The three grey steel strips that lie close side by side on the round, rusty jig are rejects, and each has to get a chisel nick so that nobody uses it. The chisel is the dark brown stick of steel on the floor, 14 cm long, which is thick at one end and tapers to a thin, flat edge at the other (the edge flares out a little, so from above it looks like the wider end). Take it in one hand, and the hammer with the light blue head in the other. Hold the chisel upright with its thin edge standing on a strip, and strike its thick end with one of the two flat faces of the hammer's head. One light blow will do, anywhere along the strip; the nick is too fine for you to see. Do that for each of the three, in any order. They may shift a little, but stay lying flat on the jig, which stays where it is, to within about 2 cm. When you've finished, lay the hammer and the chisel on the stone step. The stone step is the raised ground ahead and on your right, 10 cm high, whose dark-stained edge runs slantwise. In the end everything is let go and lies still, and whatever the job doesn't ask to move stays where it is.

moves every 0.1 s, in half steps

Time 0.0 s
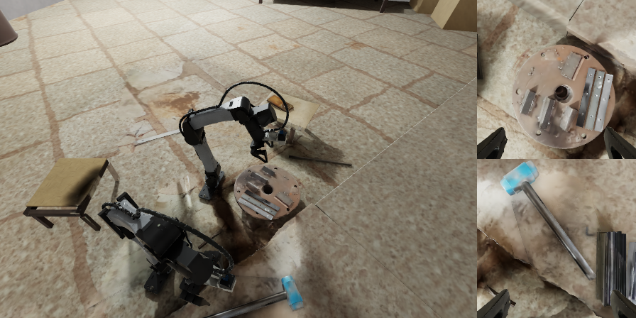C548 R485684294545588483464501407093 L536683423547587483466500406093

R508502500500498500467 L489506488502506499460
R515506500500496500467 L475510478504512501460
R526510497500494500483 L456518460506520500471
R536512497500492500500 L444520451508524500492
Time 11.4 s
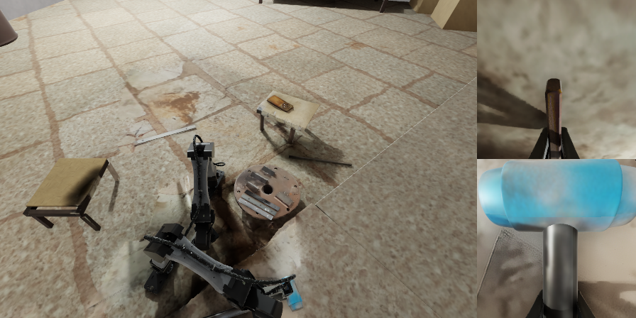C548 R527731293544589513525501403026 L468757358500600502434499575013

R499406535513500501490 L520370507484492502490
R508400546519500495490 L529358517474488503490
R520398551524500490490 L539362521468484504490
R526404551527500485490 L539380523468484504490
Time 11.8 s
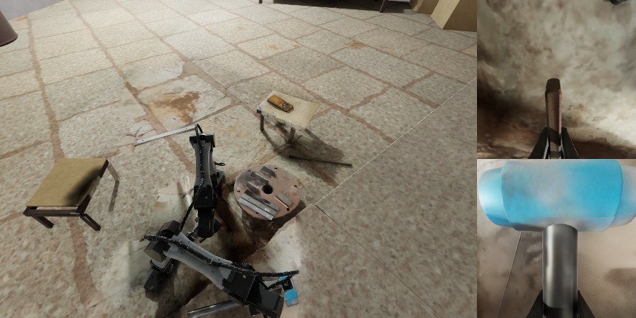C548 R524723297537591517522509403026 L472739359499600490430506571013

R526404559533500485490 L542398526470484504490
R529402569540500485490 L542406526468486504490
R530402581543498484490 L549410529466484505490
R527404588546498486490 L552412532464486503490
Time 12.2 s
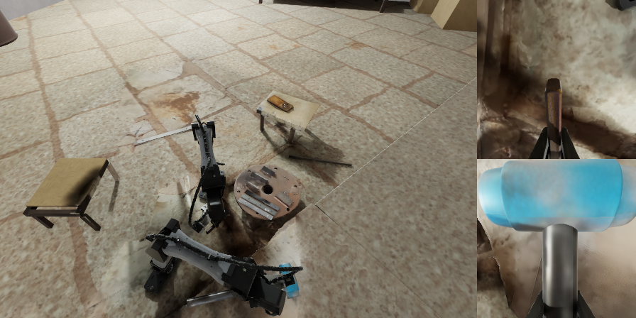C548 R524715303536590526519520404026 L480726362499597476422514560013

R522406593548498485490 L554420533464488503490
R519408596548498487490 L552426534462490504490
R519408596548500487490 L554430533461490502490
R520406598550500487490 L556432531459490502490
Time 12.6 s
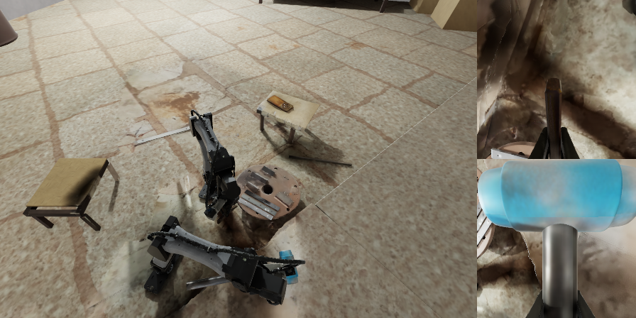C548 R523708312535586538515535407026 L490717369501592461414520548013

R520406600550498487490 L557434528457492501490
R520404600552498486490 L559436528454492500490
R518404601552498486490 L560438525450494499490
R517404603552498486490 L563438521447494495490
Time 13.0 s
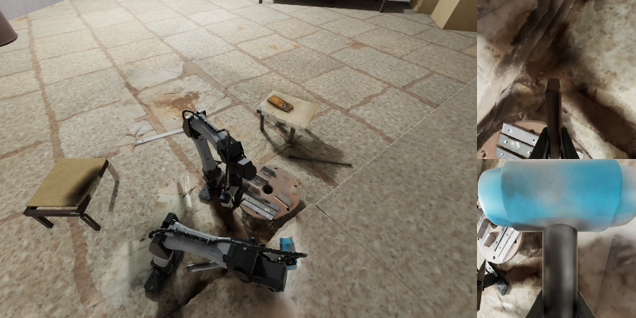C548 R524702323534581549511548413026 L502711376503585448408523532013

R515404604554498486490 L565438518445494494490
R513400606554498486490 L564438516442494492490
R511394607556498483490 L566438514439494489490
R508388608555498481490 L566440514437492488490
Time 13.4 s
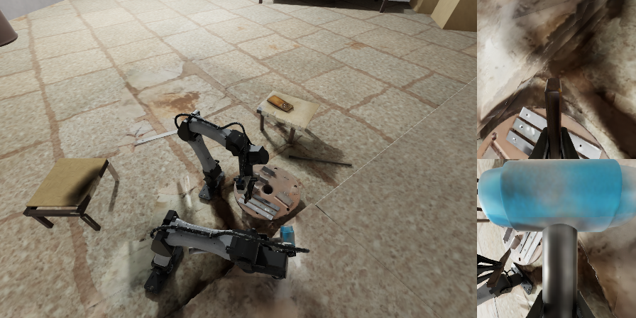C548 R524699334531574559504561421026 L514709383508573432404524513013

R506384608556498479490 L565442512436492486490
R502380609558498476490 L565440512436490484490
R498378610560498476490 L563442510435490482490
R498384587551496472490 L541446499449496480490
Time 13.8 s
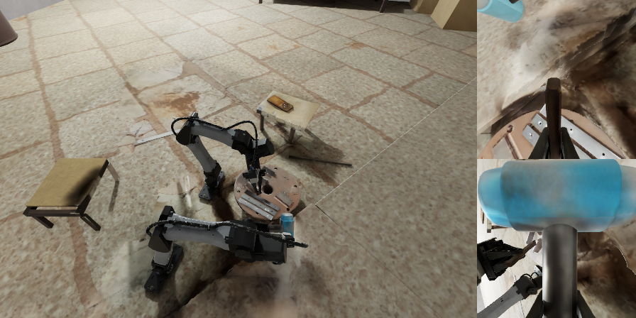C548 R524695345532566568497573432026 L525708388518556419403523495013

R500380587550494470490 L539450500450494482490
R503380588554494469490 L540450502448492483490
R499378599558494470490 L546456511444486484490
R496374609563492471490 L542456512446484483490
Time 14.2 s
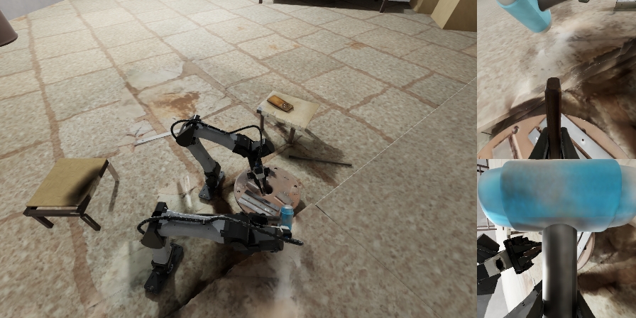C548 R524693354535557575489582443026 L531710390525540412404518480013

R498374585553488467490 L530444503459492478490
R499366583554488463490 L525436502462494475490
R499364581558488460490 L523434502464492472490
R492366589560490461490 L522448507462488475490
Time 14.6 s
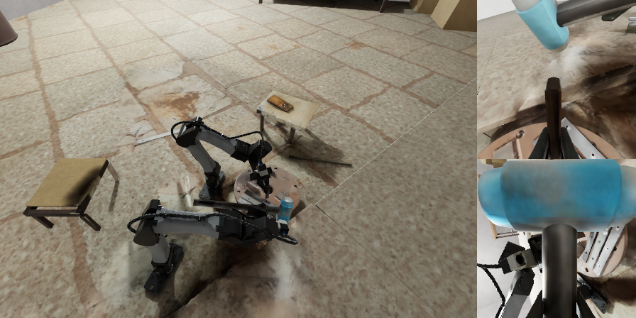C548 R524692364538544581481590460026 L535711391533526409405512470013

R489366577549484460490 L514450505471492477490
R490362556537480453490 L511440503480498472490
R490356550540484448490 L514440505478496473490
R487362559546486448490 L512454507475492476490
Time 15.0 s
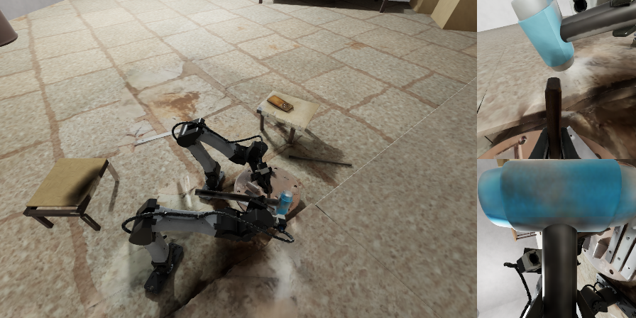C548 R525691371540532586477594475026 L536710391537516408407509464013

R479370568550488454490 L511468510472488480490
R479368561539484451490 L508460508478490479490
R480358541529484445490 L510444508484492471490
R486350518519488437490 L510436508491494467490
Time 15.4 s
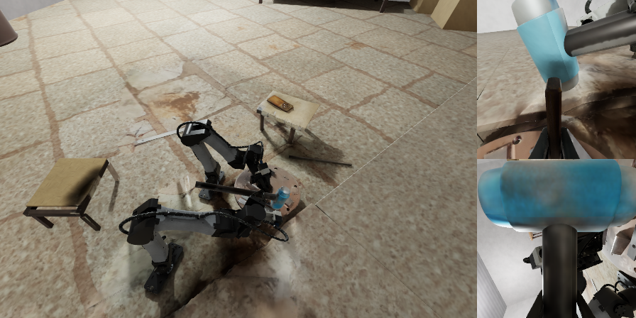C548 R524691379540522589471595489026 L537712391539509408408503461013

R486356510514488434490 L508446508494494470490
R479368522519490439490 L506462509491490475490
R477372529522490442490 L507468511488490478490
R476382533521492445490 L509474510487488481490
